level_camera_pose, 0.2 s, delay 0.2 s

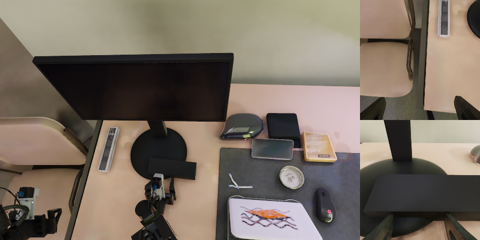R -154 962 294, 15 24 96, 99 -2 -15, 67. L -508 803 147, 0 80 60, 100 0 -1, 90. Camera 985, -8 86 50, 100 9 0
R462740323515524596599498485067 L373701287500580560600500499090

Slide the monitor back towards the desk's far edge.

R461741321516524596599498484068
